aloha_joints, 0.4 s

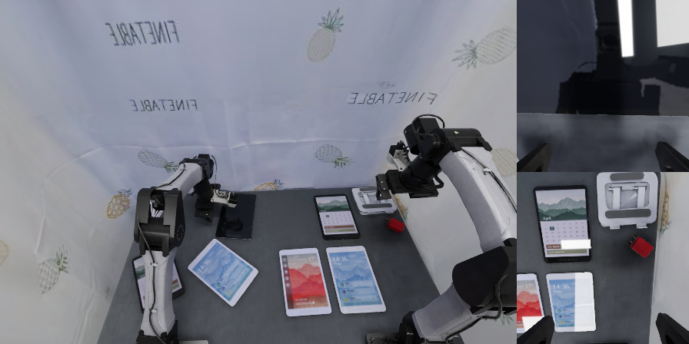R joints -3 94 102 -85 1 -3, 328 -326 244, 21 -1 -98, -1 -100 1, 91. L joints -7 134 109 -62 5 90, 458 241 22, 4 -8 -100, -99 13 -5, 92. Camera -76 54 812, 67 0 -74, -3 -100 -3
[-0.123, 2.341, 1.908, -1.078, 0.089, 1.570, 1.00, -0.051, 1.641, 1.782, -1.484, 0.016, -0.046, 0.99]

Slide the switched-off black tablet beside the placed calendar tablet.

[-0.133, 2.363, 1.914, -1.114, 0.109, 1.564, 1.00, -0.049, 1.640, 1.791, -1.487, 0.009, -0.051, 1.00]
